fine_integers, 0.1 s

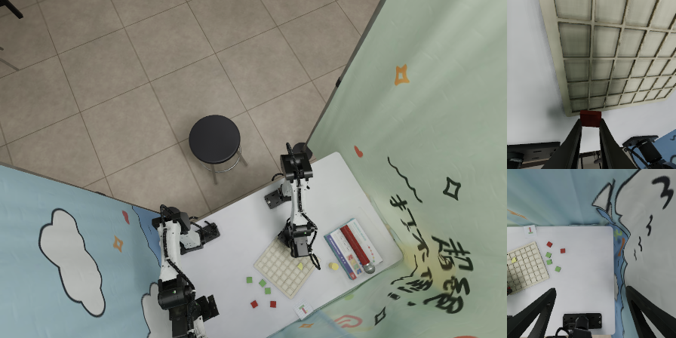R 277 -276 308, 50 -1 -87, -1 -100 1, 94. L 169 123 41, -3 -26 -97, 41 -88 22, 24. Camera 133 -10 1358, -22 11 -97, 46 89 0
27707,-27602,30808,30266,-55,8062,9400,16852,12267,4139,28262,6028,-1244,2383

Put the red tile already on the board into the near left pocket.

27697,-27598,30812,30269,-62,8062,9400,16674,12190,3292,28324,6405,-1951,1300
